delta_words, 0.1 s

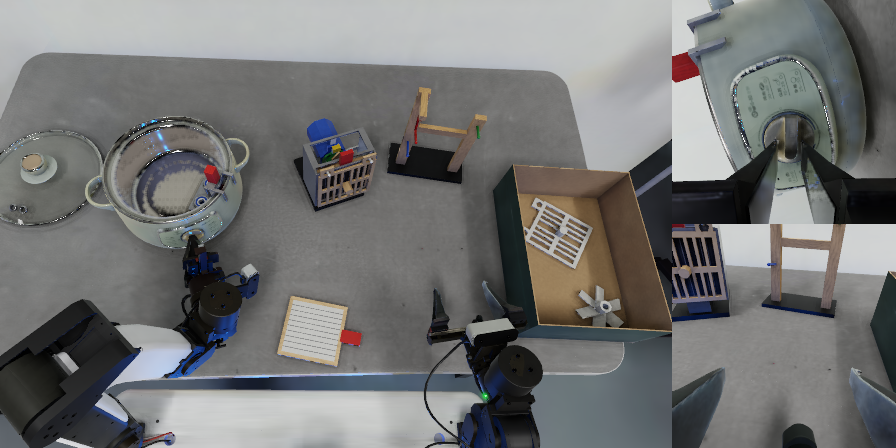R 268 750 223, -15 28 95, 99 2 15, 87. L -219 763 312, -38 17 91, -14 96 -24, 17. Camera 852, 5 90 43, 100 -6 0

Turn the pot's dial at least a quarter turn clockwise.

R right 0 L right 2 down 4 near 1 tipnear 3 cw 1 tipleft 4 close 17
